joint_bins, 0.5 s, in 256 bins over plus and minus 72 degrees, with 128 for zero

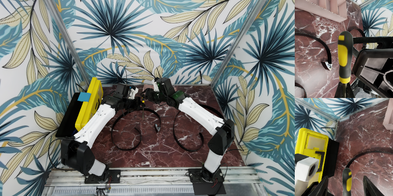R joints 39 105 101 -30 -13 48, 393 62 273, 47 69 -56, 16 -69 -71, 54. L joints -22 86 80 -41 34 -34, 338 71 247, 30 -72 -62, -16 -68 71, 5. Camera -103 68 891, 61 -3 -79, -1 -100 2

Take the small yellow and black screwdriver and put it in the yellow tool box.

125 114 123 118 126 125 150 131 121 129 120 124 134 0
